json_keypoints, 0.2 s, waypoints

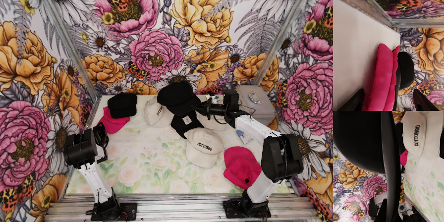R 423 -87 243, 36 91 -22, -19 -16 -97, 5. L 441 455 41, 94 19 -30, 30 5 95, 70. Camera -133 58 866, 65 0 -76, -2 -100 -1
{"right": {"points": [379.0, -195.6, 269.6, 424.9, -84.9, 255.2, 420.1, -89.0, 230.7]}, "left": {"points": [328.8, 432.9, 76.8, 454.4, 457.5, 83.7, 427.7, 453.3, -2.2]}}

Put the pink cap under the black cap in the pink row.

{"right": {"points": [379.0, -195.6, 269.6, 424.4, -85.3, 252.8, 420.7, -88.6, 233.4]}, "left": {"points": [338.5, 432.6, 74.9, 464.1, 457.1, 80.3, 436.8, 451.8, -5.0]}}
